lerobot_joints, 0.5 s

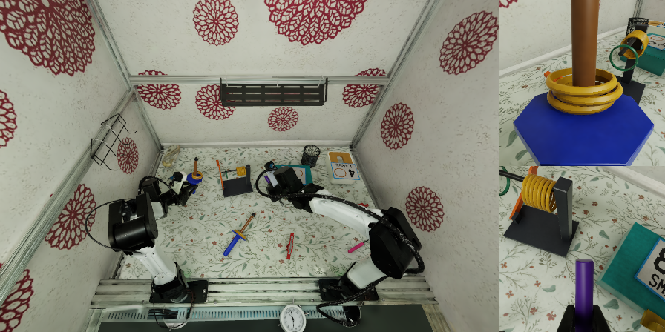R joints 38 92 63 -16 9 3, 361 -44 165, 66 32 -68, 50 -86 8, 12. L joints 22 103 39 31 63 30, 398 299 116, 69 -69 -24, -71 -71 -1, 19. Camera -127 54 885, 64 -1 -77, -1 -100 0
{"right_j1.pos": 38.1, "right_j2.pos": 92.0, "right_j3.pos": 62.7, "right_j4.pos": -16.3, "right_j5.pos": 8.7, "right_j6.pos": 3.4, "right_grip.pos": 13, "left_j1.pos": 21.5, "left_j2.pos": 103.4, "left_j3.pos": 39.3, "left_j4.pos": 30.6, "left_j5.pos": 62.7, "left_j6.pos": 30.4, "left_grip.pos": 20}

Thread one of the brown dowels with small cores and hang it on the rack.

{"right_j1.pos": 32.2, "right_j2.pos": 85.3, "right_j3.pos": 55.0, "right_j4.pos": -26.1, "right_j5.pos": 0.1, "right_j6.pos": -3.2, "right_grip.pos": 0, "left_j1.pos": 21.5, "left_j2.pos": 103.4, "left_j3.pos": 39.3, "left_j4.pos": 30.6, "left_j5.pos": 62.7, "left_j6.pos": 30.4, "left_grip.pos": 0}
